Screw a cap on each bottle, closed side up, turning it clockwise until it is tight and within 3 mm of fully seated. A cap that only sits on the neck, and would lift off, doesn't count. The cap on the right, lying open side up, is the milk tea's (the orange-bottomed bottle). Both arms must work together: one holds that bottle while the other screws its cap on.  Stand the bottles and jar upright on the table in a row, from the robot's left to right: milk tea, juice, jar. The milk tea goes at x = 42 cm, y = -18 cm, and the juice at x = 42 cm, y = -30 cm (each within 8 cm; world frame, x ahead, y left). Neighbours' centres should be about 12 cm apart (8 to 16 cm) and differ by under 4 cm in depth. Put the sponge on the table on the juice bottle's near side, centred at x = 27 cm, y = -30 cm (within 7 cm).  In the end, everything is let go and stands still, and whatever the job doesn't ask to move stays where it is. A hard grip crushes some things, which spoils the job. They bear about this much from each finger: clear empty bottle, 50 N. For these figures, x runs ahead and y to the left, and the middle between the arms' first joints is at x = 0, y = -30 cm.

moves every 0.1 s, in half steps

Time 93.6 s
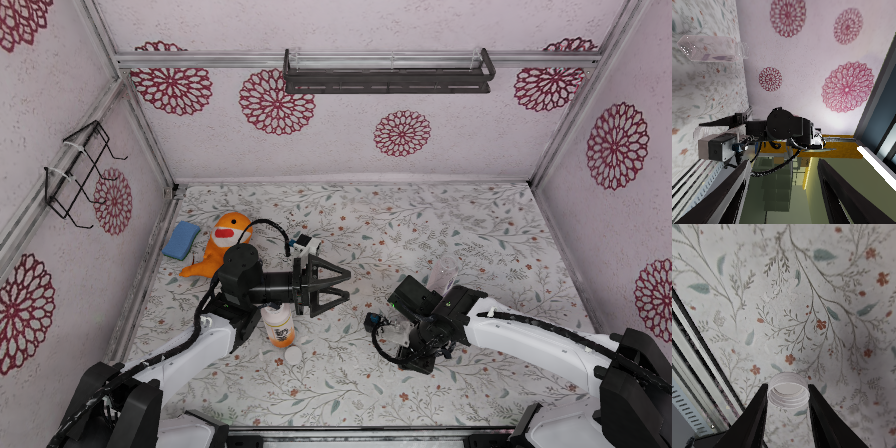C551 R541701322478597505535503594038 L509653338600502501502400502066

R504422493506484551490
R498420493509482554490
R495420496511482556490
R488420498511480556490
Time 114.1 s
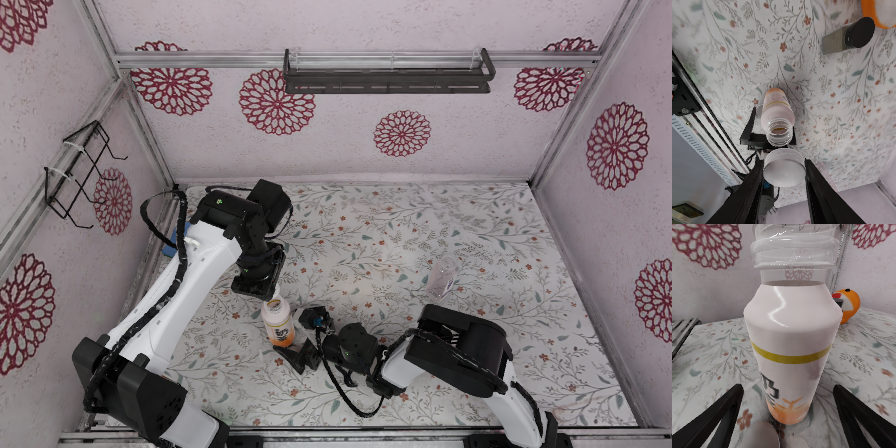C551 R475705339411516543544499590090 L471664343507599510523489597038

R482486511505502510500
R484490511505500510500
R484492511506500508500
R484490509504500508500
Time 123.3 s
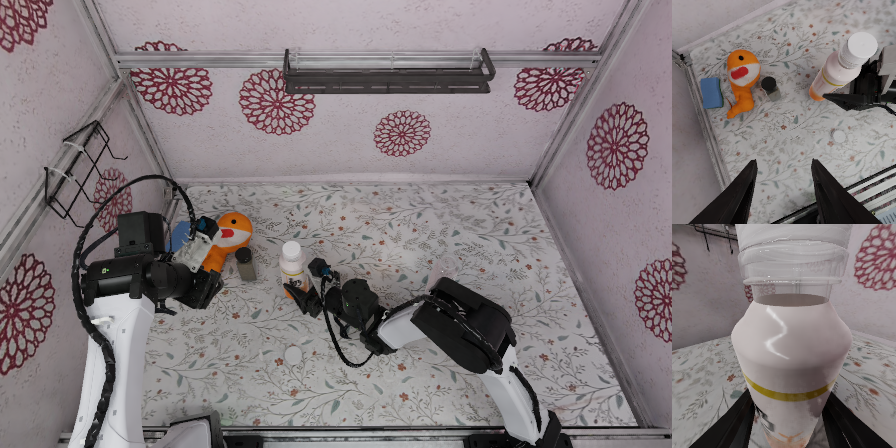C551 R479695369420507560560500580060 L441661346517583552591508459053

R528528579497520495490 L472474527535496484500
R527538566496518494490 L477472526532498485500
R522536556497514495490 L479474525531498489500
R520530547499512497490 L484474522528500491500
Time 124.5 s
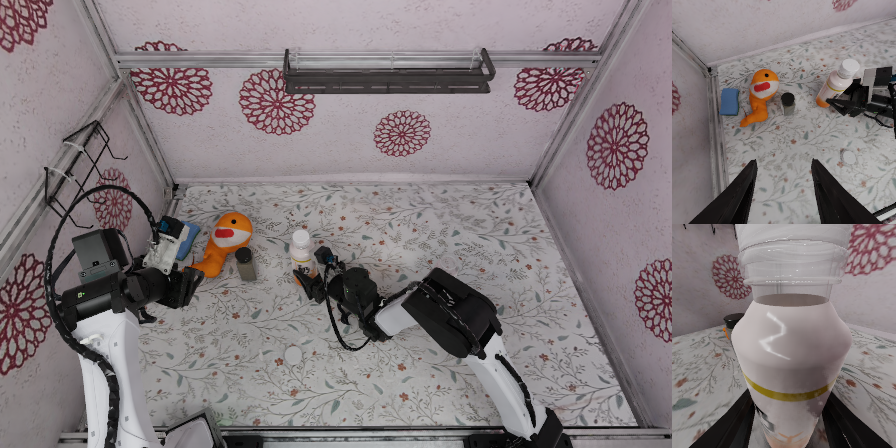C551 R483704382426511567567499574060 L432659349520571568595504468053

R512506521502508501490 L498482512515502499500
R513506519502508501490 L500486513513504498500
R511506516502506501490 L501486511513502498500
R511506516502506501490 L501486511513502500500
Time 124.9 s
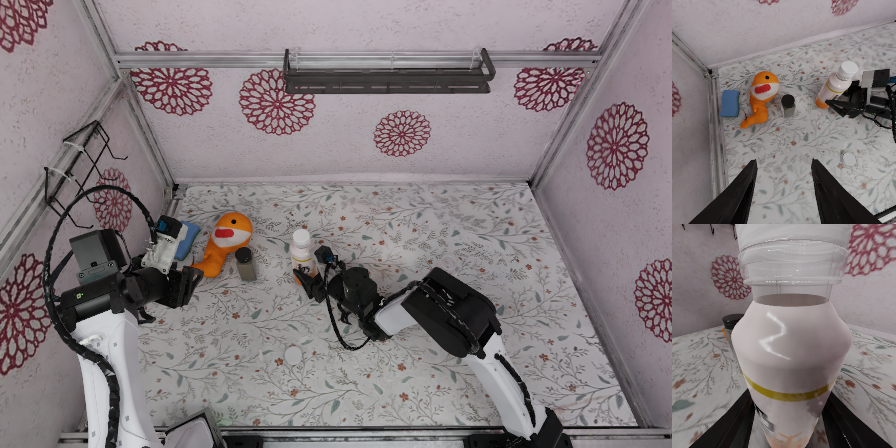C551 R483704382427511567567499574060 L432658349520570569595504468053

R511506516502506501490 L501486511513502500500
R511506516502506501490 L499486510511502499500
R511504516502506501490 L501486509511502499500
R510506514500506500490 L501486509511502499500
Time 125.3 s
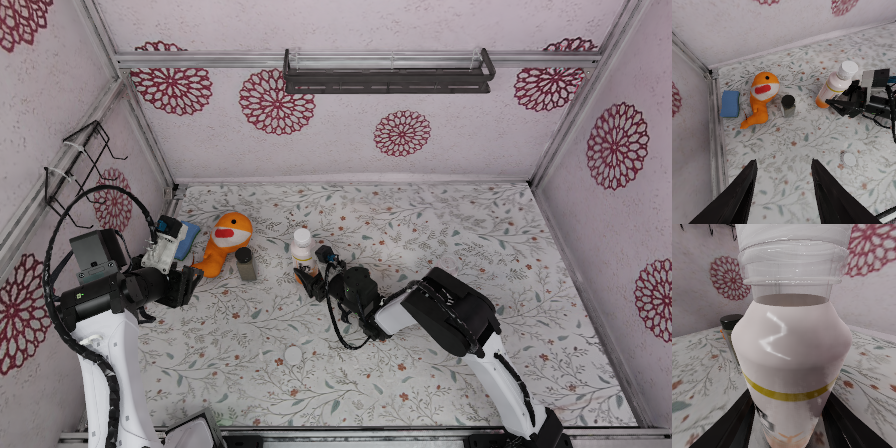C551 R483704383427510567568499574060 L432658349520570569595504468053

R509506511 L501488509511502499500
R508506509 L499488508511502499500
R508504509 L499488508511502499500
R508506509 L501488509511502499500
R508506509 L499488508511502499500
R508506509 L499488508511502499500
R508506509 L499488508511502499500
R508504509 L499488508511502499500
R508504509 L499488508511502499500
R506504508 L499488508510502501500
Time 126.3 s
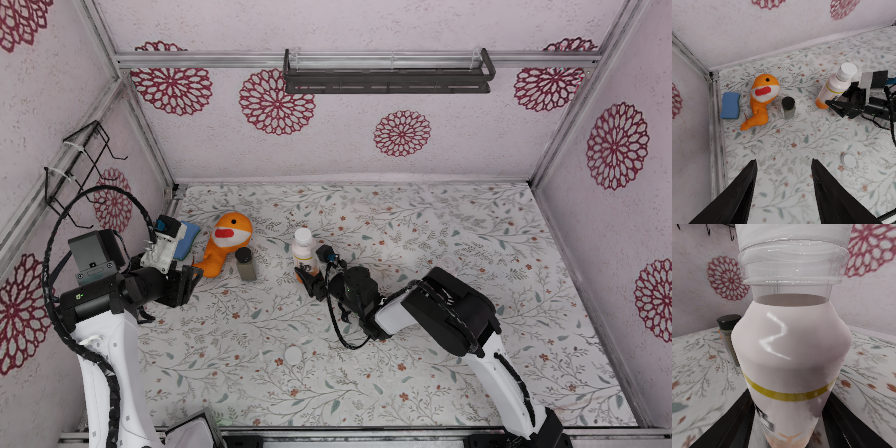C551 R483704384428510568569499573060 L432658350521568570595504468053

R504504506 L500490506508502503500
R503504505 L501494504
R503504505 L501496503
R503504505
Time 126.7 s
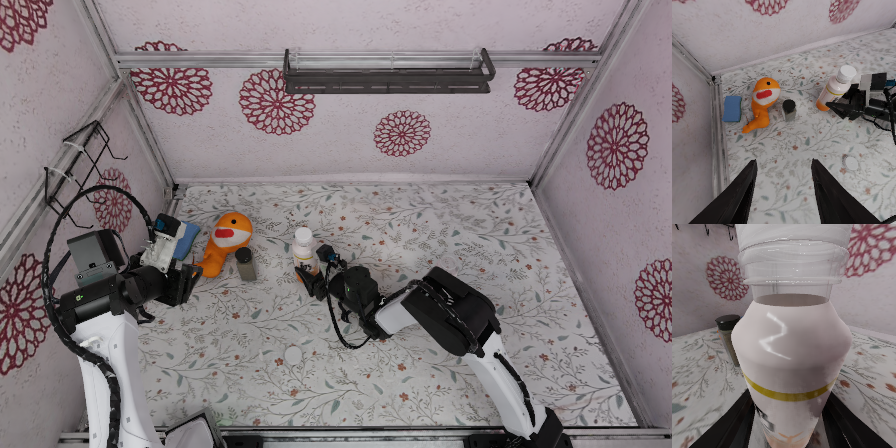C551 R484704384428510569569499572060 L432657350521567571594505467053

R503506503
R503504503
R503504503500502500525 L502498501503500499532
R503504503500502500525 L502498501504500499532
R504504501500502500518 L501500503505498497517
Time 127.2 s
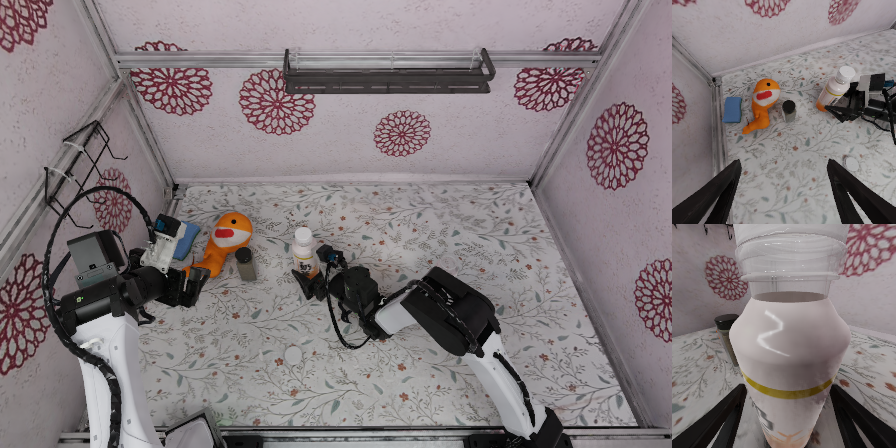C551 R484704384428510569569499572083 L432657350521566572594506467085

R504502499 L499500502508498496500
R517496487 L499498502508496494500
R529492476 L497496503508496494500
R540488456497500497500 L499494504511496493500
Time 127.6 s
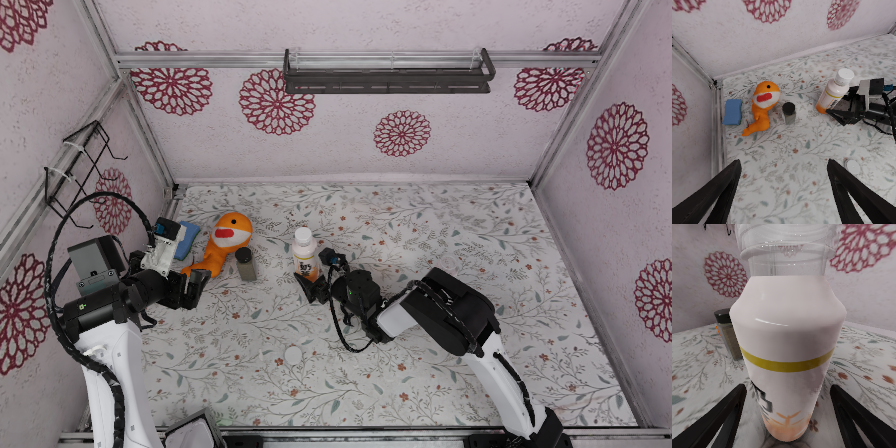C551 R486708382429513569569499572084 L432657350522563575594506468085

R544466445496498494500 L499494504511494493500
R535434438496496492500 L499496504509494492500
R525422430496494488500 L499494504509494492500
R509440429487492477500 L496494505509494492500
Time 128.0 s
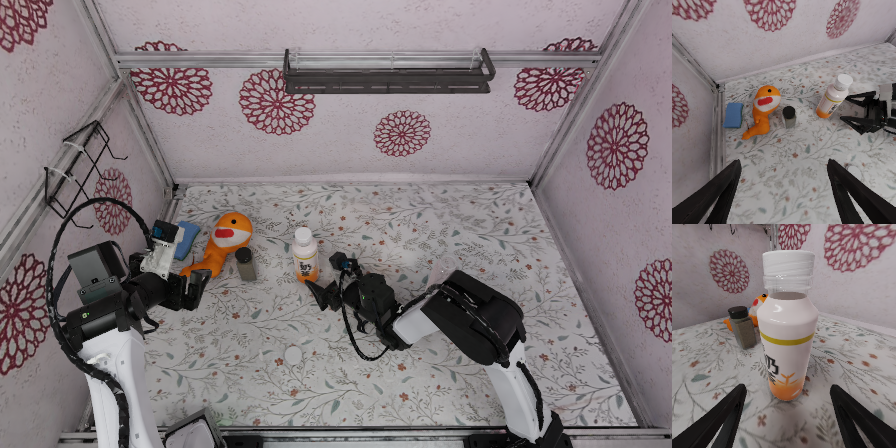C551 R493700374429517568569498572084 L432657350522559578595505469085

R496470425478488465500 L496496505509494492500
R487492424469488454500 L496494505511496493500
R489508425465488446500 L496494505511496493500
R488508429464488444500 L497494503511496493500
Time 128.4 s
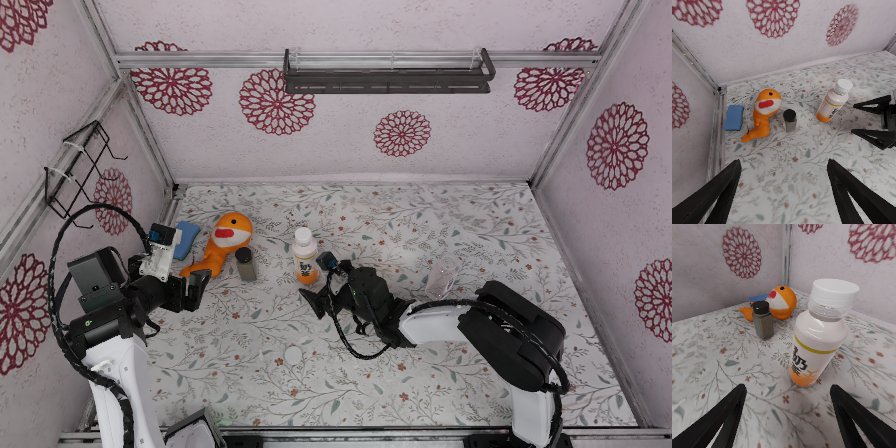C551 R489694365429536561564495577084 L432657350522555581596505471085

R491504427464488444500 L499494504511494493500
R496510423464488444500 L499494504511494493500
R502514418462488443500 L496494505511494493500
R506522418463488441500 L496492507511494493500
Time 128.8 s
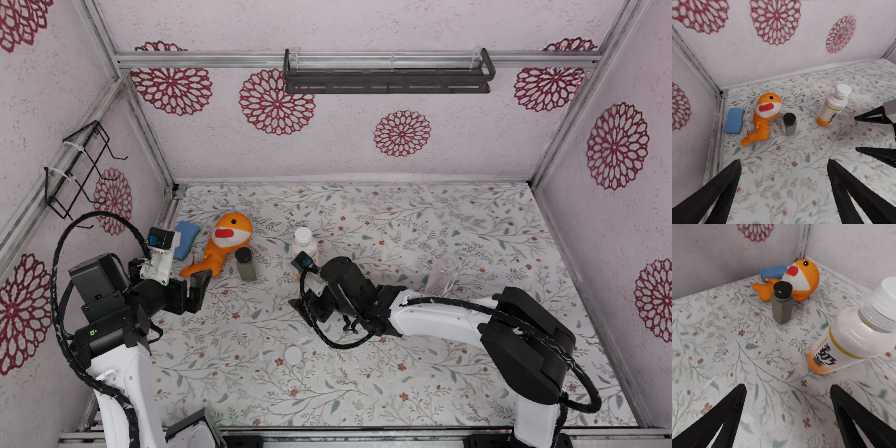C551 R484692356437559549557493582084 L433657350522550584596504473085

R511526417463488441500 L494492506511496493500
R513540418463490441500 L496492505511496493500
R515566417461490439500 L496492505511496493500
R520582414459490434500 L497494503511496493500
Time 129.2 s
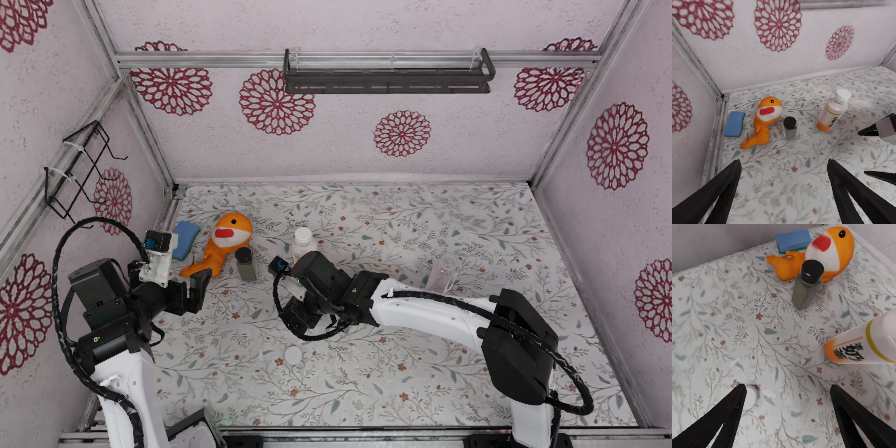C551 R480691348448577537550492586084 L432657350522546586596503474085

R524578415458490435500 L496494505511494493500
R523564417461490439500 L494492504511494493500
R527552418464492444500 L496492505509494492500
R530542428467494453500 L496490505508496494500
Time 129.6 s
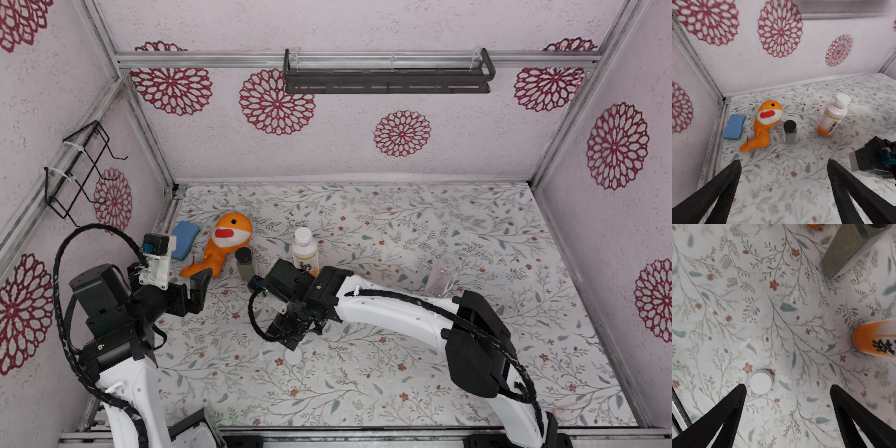C551 R477698340467591524544493590084 L432656351522542588597502475085

R535538434470494456500 L494492504506496494500
R535532438473496461500 L494494504506496496500
R530528442475496466500 L495496503506496496500
R527524444477496469500 L497496503506496496500
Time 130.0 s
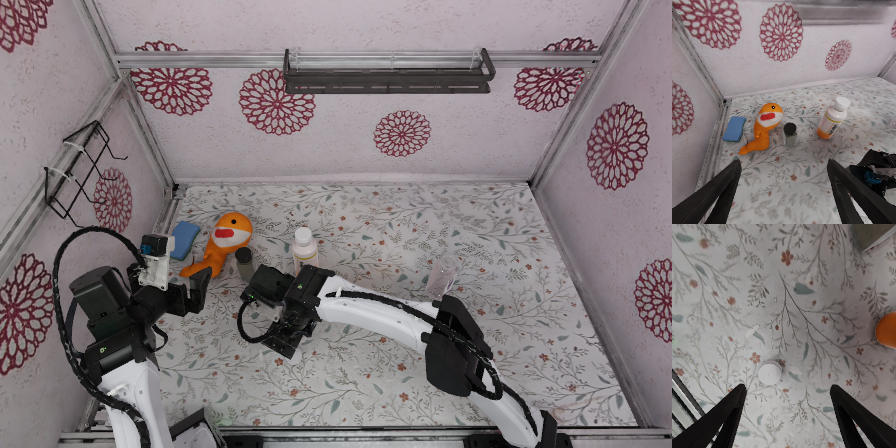C551 R477701336479596516541494591084 L432656351522539590597501476085

R527522446478496472500 L495496503504496495500
R525518449479496474500 L495496503503496497500
R527518452479498474500 L495496503
R525518451479498474500 L495498503503496497500
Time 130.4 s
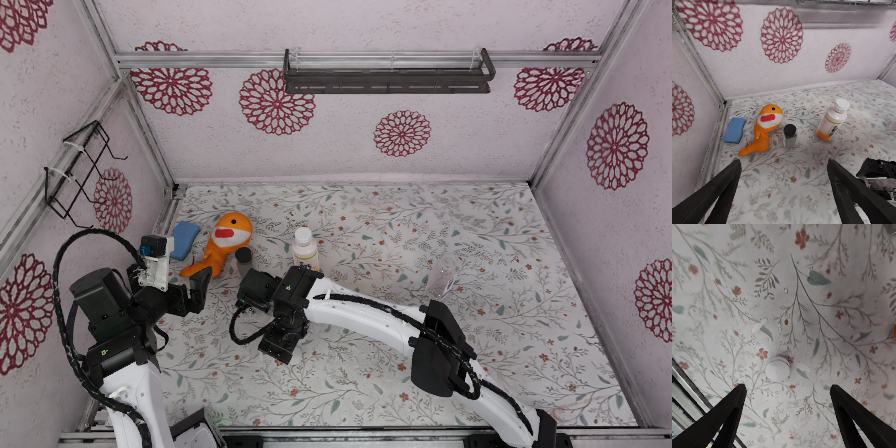C551 R476703333486598511538495592084 L432656351521537590597501476085

R525516456482498479500 L495498503
R530514460484498480500 L495498503
R533510465485500482500 L495498503
R527506469487500487500 L495498503
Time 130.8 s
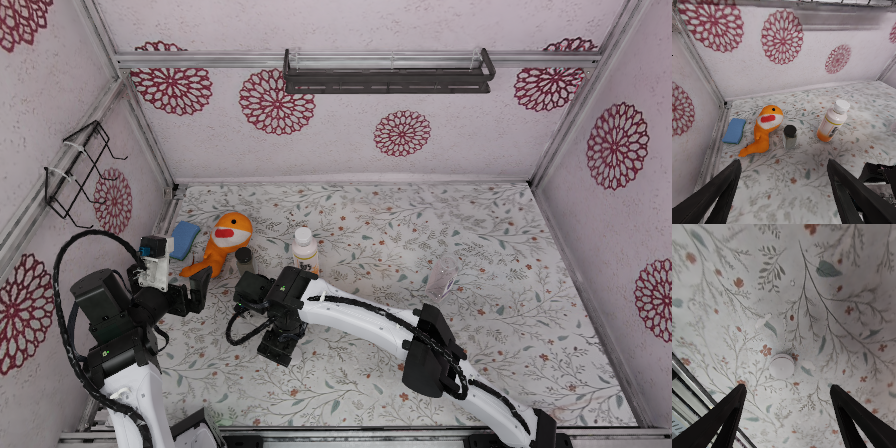C551 R477704332490599508538496593084 L432656351521537591597501477085

R522508472489500488500 L495498503
R522508472489500488500 L495498503
R522508472489500490500 L495498503
R522506473489500490500 L495498503
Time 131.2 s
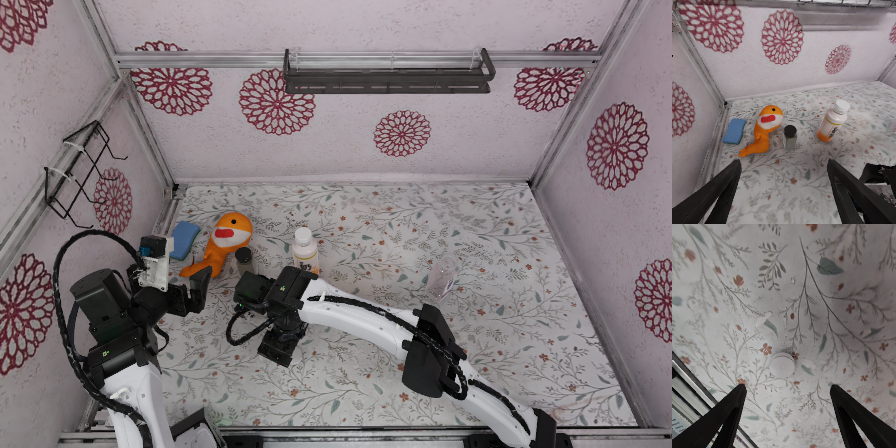C551 R477704331490599508538497593084 L432656351521537591597501477085

R520506473491500491500 L496498501
R520506473491500491500 L496498501
R522508473491500491500
R522506473491500491500
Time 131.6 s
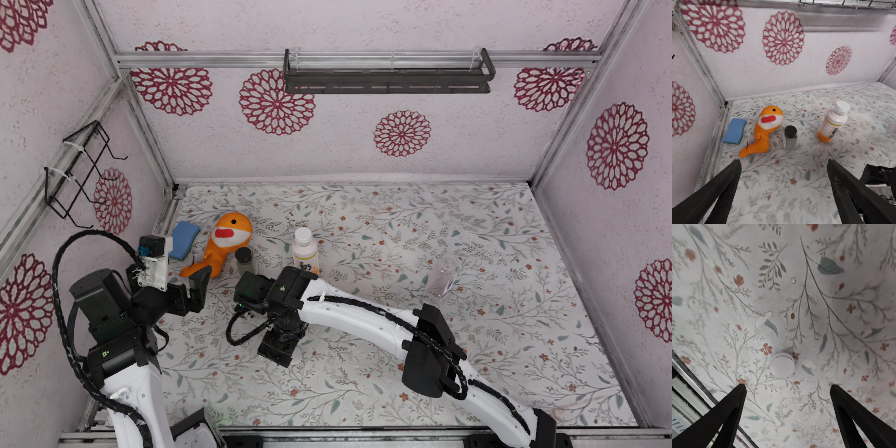C551 R477704331490599507538497593084 L432656351521536591597500477085

R519506475491500491500
R519502475491500491500
R519502475491500491500
R519502475491500491500
R516502476491500491500
R516502476491500491500
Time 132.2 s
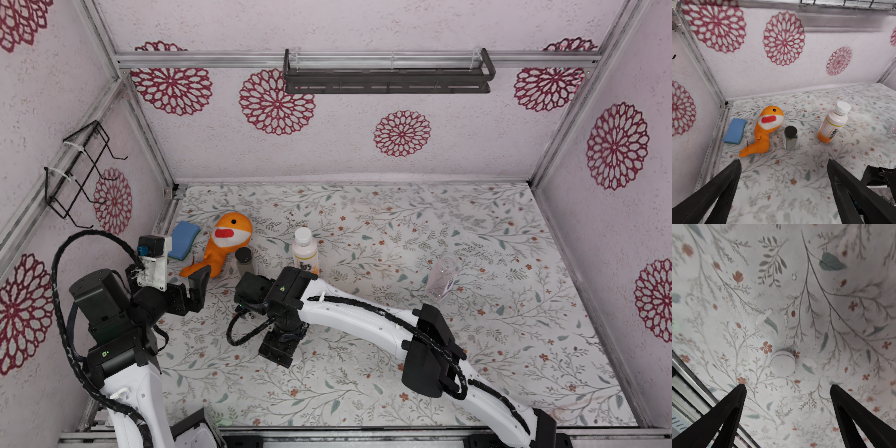C551 R477704331491599507538497593084 L432655351521536591598500478085

R516504478492500493500
R516506478492500493500
R516508478492500493500
R513504479494500494500
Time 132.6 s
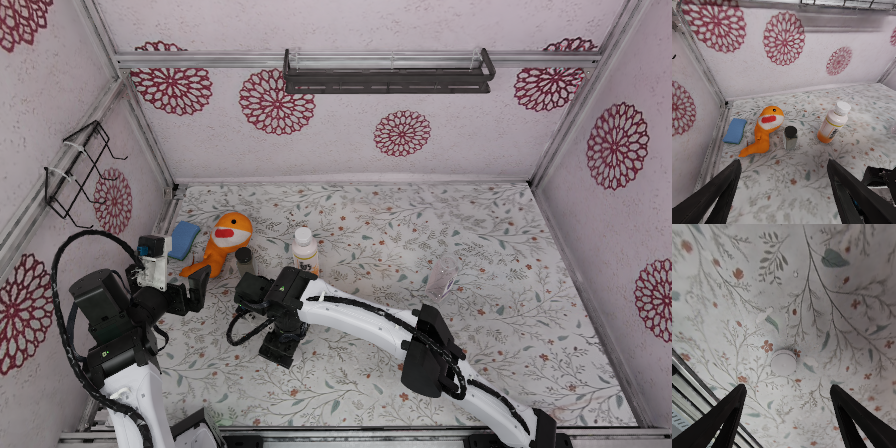C551 R478704330492599506537498593084 L432655351521536591598500478085

R513502481494500494500
R513502481494500494500
R513502481494500494500
R513502481494500494500
R512520483494500494481
R509538486496500494481
R509550491496502494489
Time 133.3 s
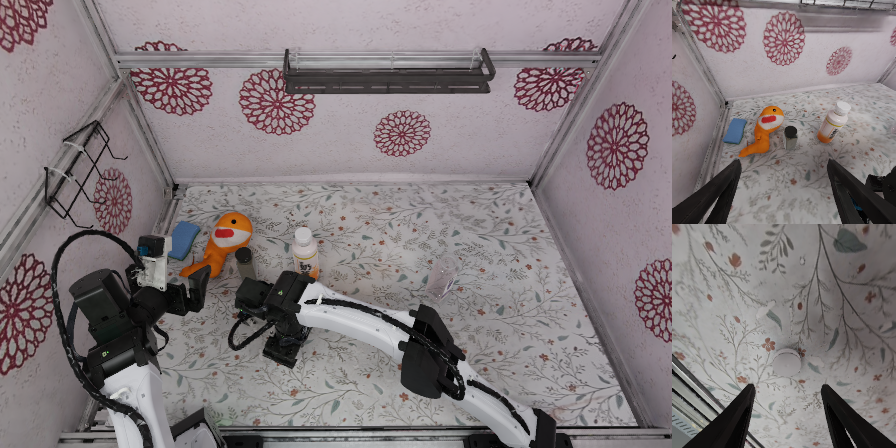C551 R479708329496600504537498593066 L432655351521536591598500478085

R501542496
R493528502
R491518501
R493516502
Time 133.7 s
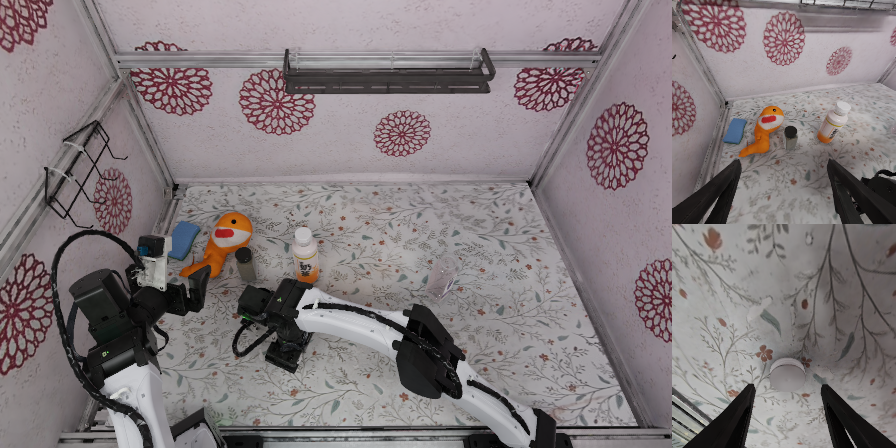C551 R479714329496600503538498593065 L432655351521536591598500478085

R496514501
R496514499
R499518497
R500520500
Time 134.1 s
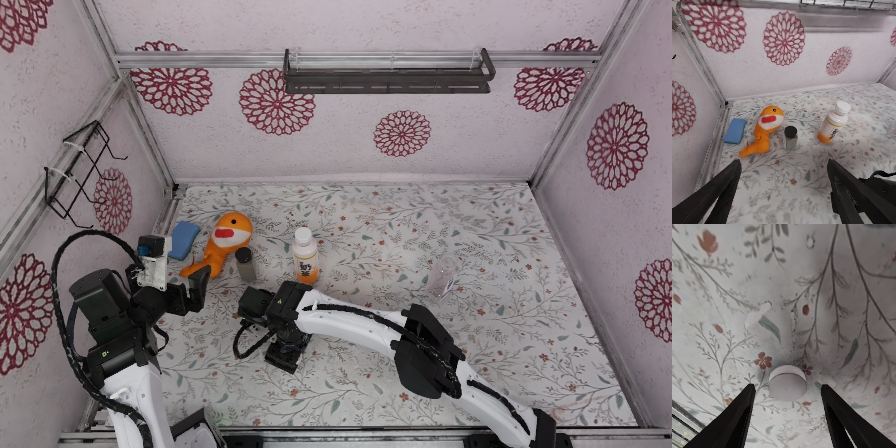C551 R479716329495600504538498593065 L432655351521536591598500478085

R501520498
R503516499
R503512497
R503510497
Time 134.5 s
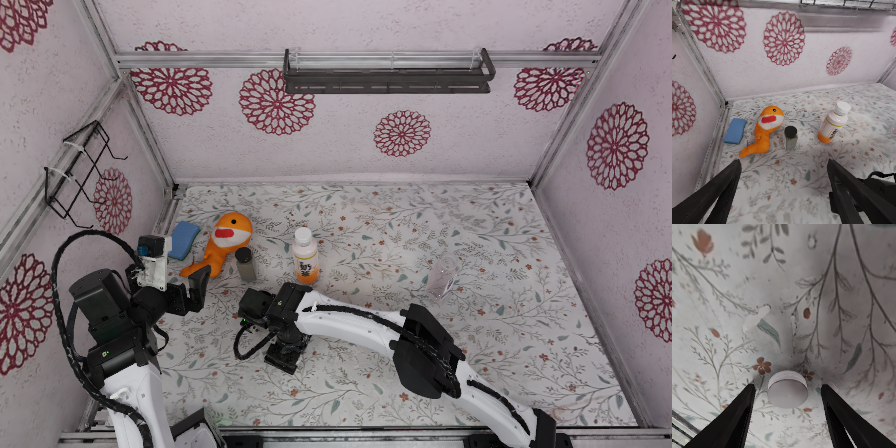C551 R478717329494600504538498593065 L432655351521536591598500478085

R505508497
R503506497
R505506497
R506506496
R505508497
R506506496
R505506497
R505506497
R506508496
R506506496
R506506496
R506506496
R506506496
R506506496
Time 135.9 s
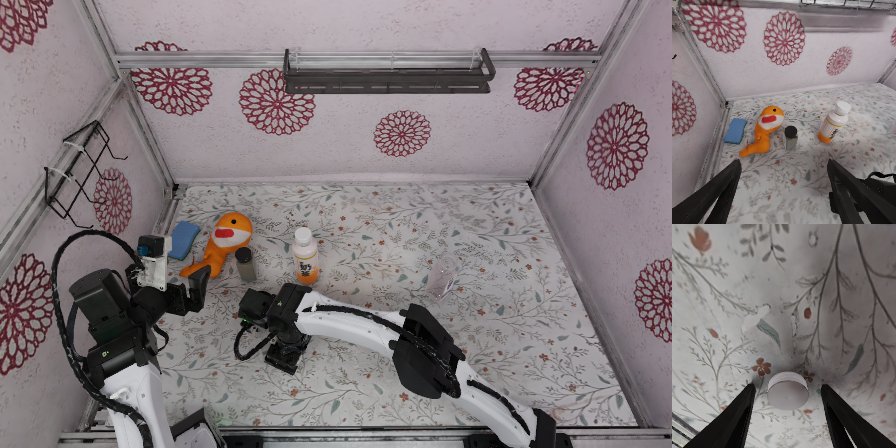C551 R478718329495600504538498592065 L432655351521536591598500478085

R503504497
hold
hold
hold
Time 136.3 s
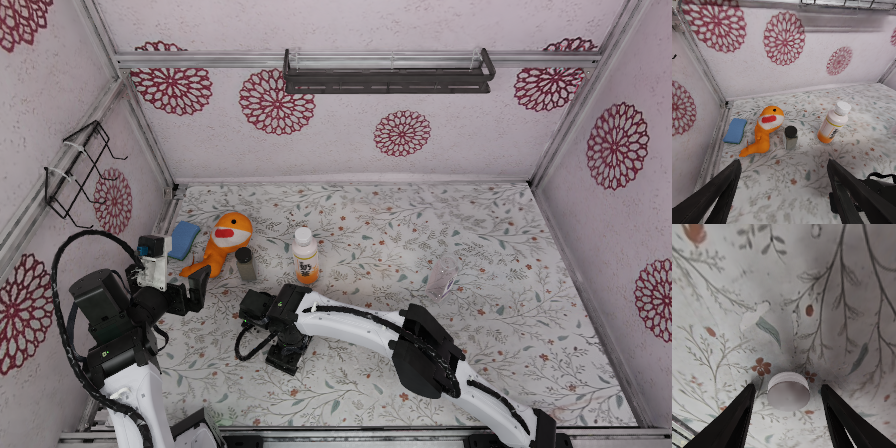C551 R479718329495600503538499592065 L432655351521536591598500478085

R500500500500500500461
R500500500500500500461
R500500500500500500479
R500500500500500500488
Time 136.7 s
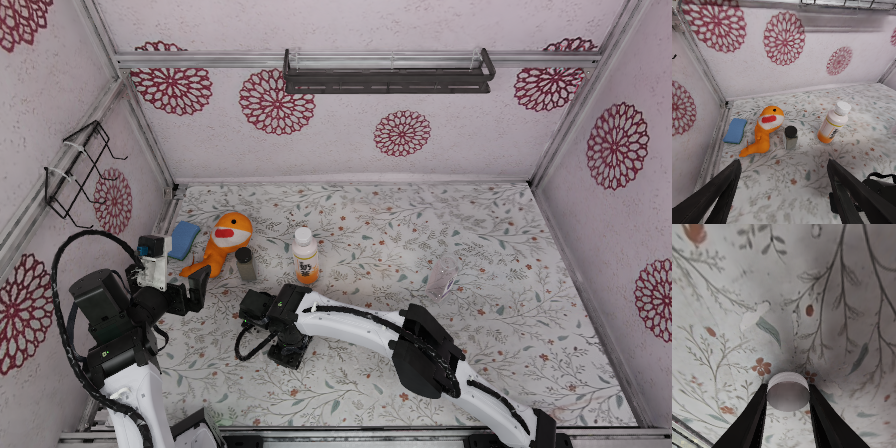C551 R479718329495600503538499592039 L432655351521536591598500478085

R500500500500500500488
R500500500500500500488
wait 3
R500498500
R502488501
R504478501
R514458503500496500490 L504504501
R522438505502492501490 L508508503
R536414506503486503490 L520520504500504500500
R548392508505482504490 L531528508503508499500
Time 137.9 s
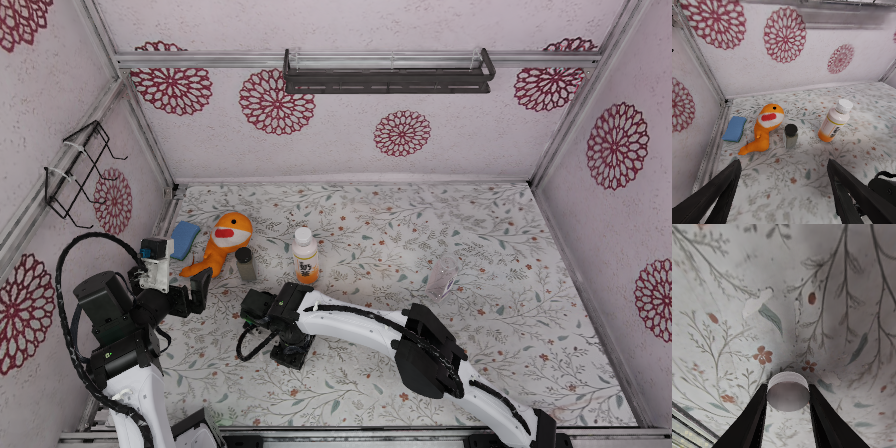C551 R482715328497600502535499594039 L433658351521537591597500478085

R547394511504484506490 L531524508503508499500
R552400515506482506490 L539532511504508499500
R563416513506480502490 L547536516506508500500
R568428510504480499490 L552540515506510500500
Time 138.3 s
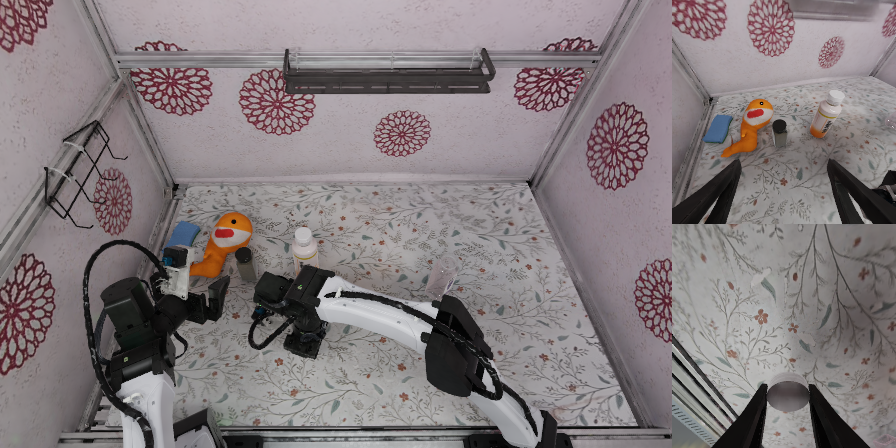C551 R489703329495600504528498596039 L441667352527537589596498471085

R563424513504478499490 L549540516506508500500
R561422514506478502490 L548534520510506501500
R566422511506478502490 L554542522509508499500
R554438508504482499490 L540526520509504499500
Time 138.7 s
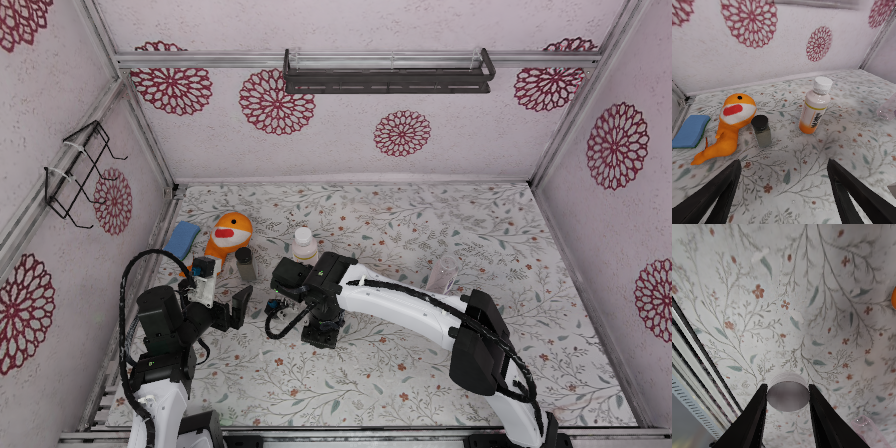C551 R497694331494600504520497598039 L450676353534537586593498464085

R556436508506480500490 L540520520511504499500
R558436509506478500490 L550516521513506500500
R570430511506478500490 L568526518511510499500
R575424516506478500490 L575524516511508499500
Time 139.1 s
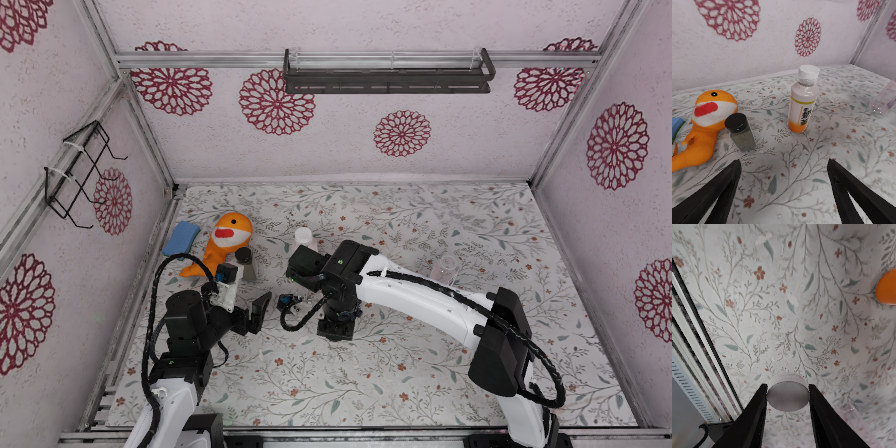C551 R505687332493600505512496599039 L460684354540537584591498458085

R578428520506476500490 L575512516511506497500
R578436520506476500490 L574500518516506497500
R579448522505474497490 L575492516515504494500
R578452524505474497490 L580486514515504494500
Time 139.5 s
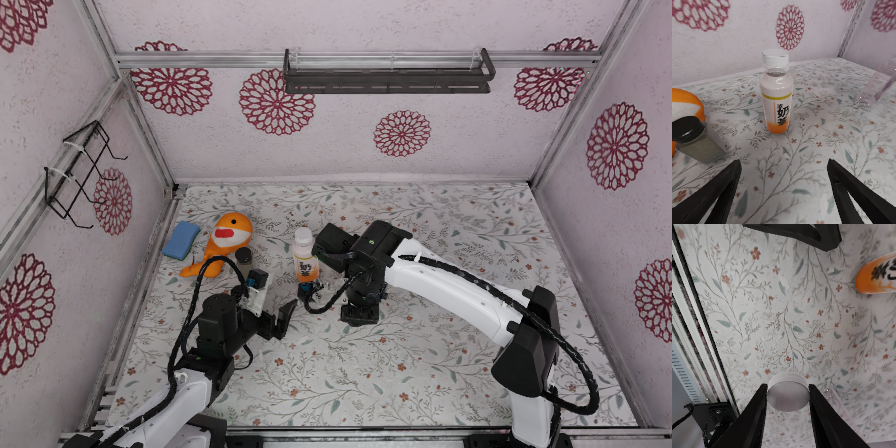C551 R515679337492599507503494600039 L474690354546538580587499450085

R575454527505474497490 L583482511515504494500
R559464518504478499490 L557478513515500494500
R559466520504478499490 L556476515513498494500
R562468523504478499490 L565474515513500492500
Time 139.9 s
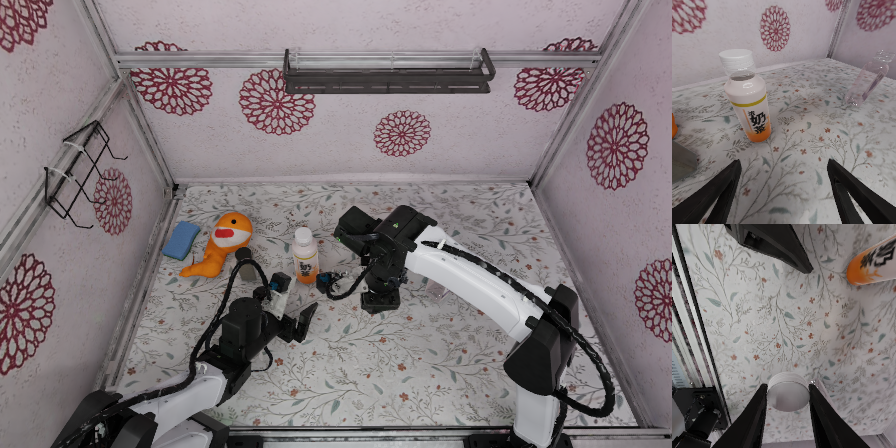C551 R523675342492599508495492600039 L485692354550537579584500446085

R570466530504476499490 L587476512511506493500
R558470522504480501490 L569470515511504491500
R557470519502478501490 L568464516514502490500
R559472520502476501490 L575468515514504490500
